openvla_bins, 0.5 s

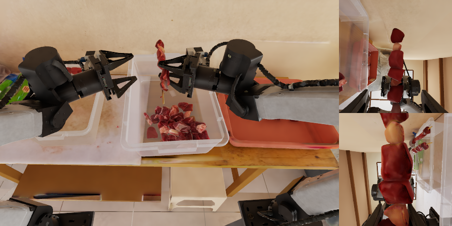R -17 -112 470, -96 -23 17, -1 62 78, 34. L -103 -118 476, 85 -40 34, 2 -62 -78, 70. Camera 570, 2 -61 -79

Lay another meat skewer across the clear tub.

128 127 127 128 128 128 0 175 107 149 126 128 130 193
